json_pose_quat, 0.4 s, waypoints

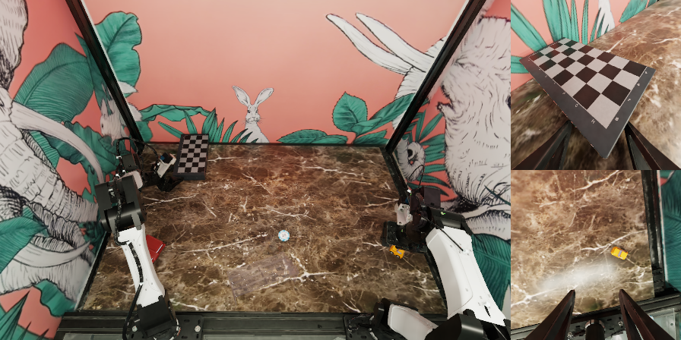R 209 -359 141, 26 -7 -96, -25 -97 1, 60. L 554 383 22, 60 -63 -49, -75 -66 -7, 70. Camera -124 67 878, 64 -1 -77, 0 -100 2
{"right": {"position": [0.209, -0.359, 0.141], "rotation": [0.021, 0.983, -0.123, 0.133], "gripper": 0.060}, "left": {"position": [0.554, 0.383, 0.022], "rotation": [0.177, 0.780, -0.372, 0.471], "gripper": 0.070}}

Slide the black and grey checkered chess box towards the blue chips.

{"right": {"position": [0.208, -0.360, 0.141], "rotation": [0.021, 0.983, -0.124, 0.132]}, "left": {"position": [0.560, 0.395, 0.024], "rotation": [0.150, 0.779, -0.382, 0.475]}}
